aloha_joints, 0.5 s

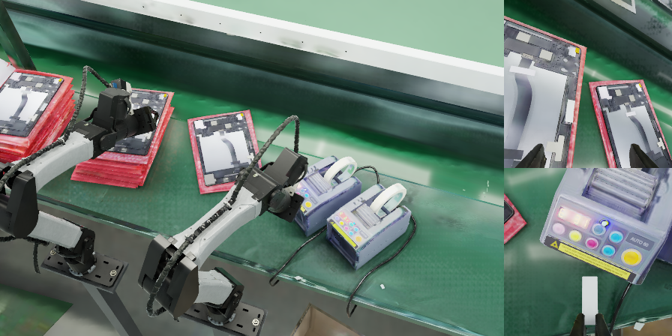R joints -21 62 55 -56 -5 -8, 243 -269 169, 46 -9 -89, -21 -98 -1, 9. L joints -6 70 46 -13 -5 -31, 371 165 185, 81 0 -59, 28 -89 37, 65. Camera -379 -421 1203, 55 21 -81, 33 -94 -1
[-0.106, 1.221, 0.811, -0.224, -0.092, -0.546, 0.70, -0.372, 1.079, 0.961, -0.981, -0.087, -0.134, 0.10]

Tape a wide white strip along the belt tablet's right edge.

[-0.106, 1.221, 0.811, -0.224, -0.092, -0.546, 0.70, -0.054, 1.391, 1.079, -0.737, -0.092, -0.138, 0.07]
